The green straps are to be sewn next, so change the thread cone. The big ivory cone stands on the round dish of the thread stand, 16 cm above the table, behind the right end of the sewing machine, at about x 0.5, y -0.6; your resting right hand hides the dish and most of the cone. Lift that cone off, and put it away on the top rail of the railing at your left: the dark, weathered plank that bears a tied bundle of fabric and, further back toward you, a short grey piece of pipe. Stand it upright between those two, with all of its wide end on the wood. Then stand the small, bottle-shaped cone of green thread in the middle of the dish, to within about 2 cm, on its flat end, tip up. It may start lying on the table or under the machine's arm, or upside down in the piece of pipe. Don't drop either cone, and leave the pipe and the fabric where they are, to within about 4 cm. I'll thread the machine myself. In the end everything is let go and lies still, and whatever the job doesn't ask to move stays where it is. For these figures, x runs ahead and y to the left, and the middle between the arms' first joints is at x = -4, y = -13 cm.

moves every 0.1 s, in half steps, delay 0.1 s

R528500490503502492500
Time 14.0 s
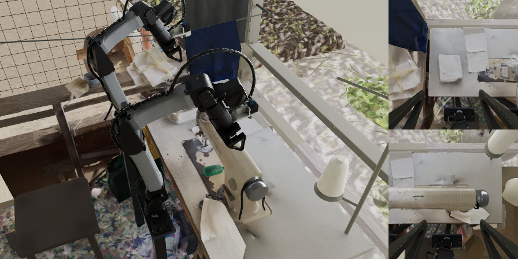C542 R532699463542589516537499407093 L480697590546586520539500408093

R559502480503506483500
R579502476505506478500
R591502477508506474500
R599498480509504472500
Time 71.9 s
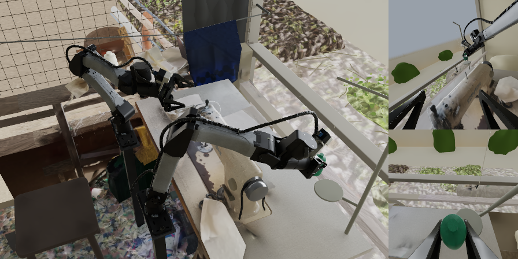C542 R602712452580546539544501410038 L496696518592490462466530411093

R504522494
R501510497
hold
hold
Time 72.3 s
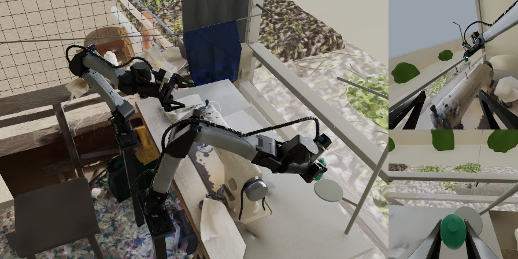C542 R602716450579547539543501410038 L496696518592490462466530411093

hold
hold
hold
R525506487502504495500
R544514476503506492500
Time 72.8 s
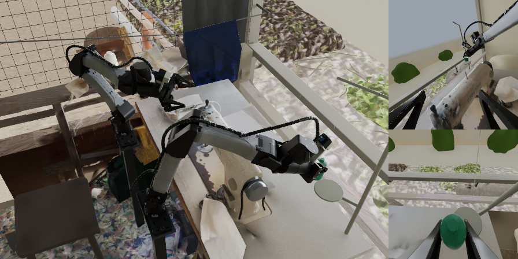C542 R603716450580546538543501410038 L496696518592490462466530411093

R559518470505508491500
R558510472505508491500
R547496482506506489500
R536484488505504487500
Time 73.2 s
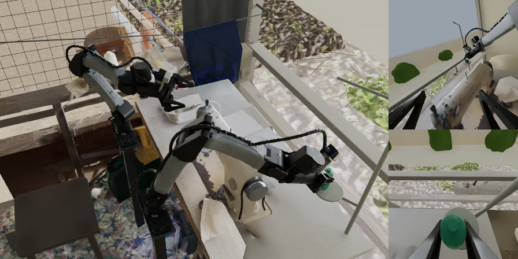C542 R609723446581546536540502408038 L496696518592490462466530411093

R529484491505504487500
R525490493504504489500
R522492495503502492500
R516496497504502494500
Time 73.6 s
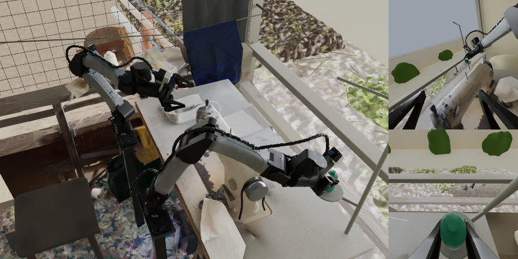C542 R612724445583542535539500408038 L496696518592490462466530411093

R513502499
R508506499
R506514499
R504516500
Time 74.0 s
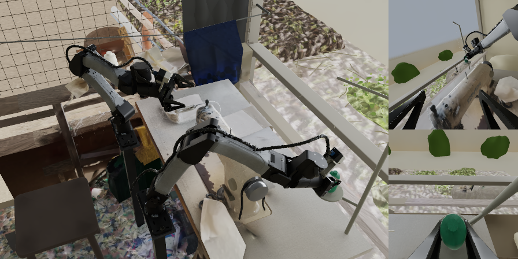C542 R614724444585540535539499408038 L496696518592490462466530411093

R503514501
R503512501
R501512502504502505500
R501512502504502505500
